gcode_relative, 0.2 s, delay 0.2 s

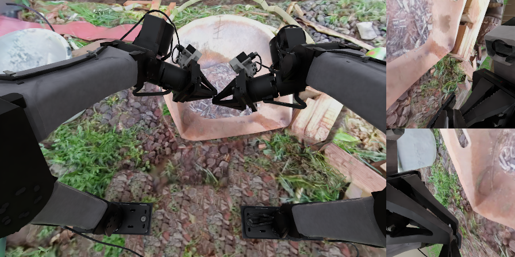R 295 -48 186, 0 86 -51, -1 -51 -86, 1. L 318 -33 186, -2 -86 -50, 2 -50 86, 9. Camera 55 4 598, 36 2 -93, 3 -100 -1

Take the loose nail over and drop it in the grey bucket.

T1 G91 G1 X0.8 Y-0.7 Z1.2 A0.1 B-0.1 C-0.2 S17.1
T2 G91 G1 X-0.3 Y0.2 Z0.1 A0.0 B0.0 C0.0 S0.0
